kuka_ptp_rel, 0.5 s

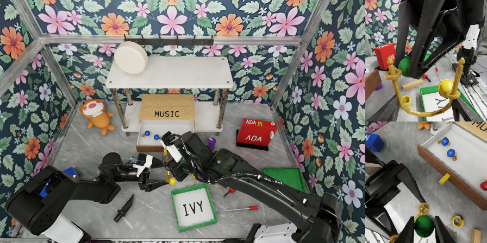R joints 52 75 67 -38 1 7, 233 -14 228, 44 53 -72, 73 -68 -6, 27. L joints -30 91 23 69 60 -1, 216 11 184, 0 -100 0, -100 0 0, 68. Camera -130 -44 883, 64 -1 -76, 0 -100 1

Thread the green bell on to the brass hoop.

R: PTP_REL {A1 -0.38, A2 -0.41, A3 -0.31, A4 0.04, A5 -0.08, A6 -0.03}
R: GRIP(38.2)
L: GRIP(57.4)
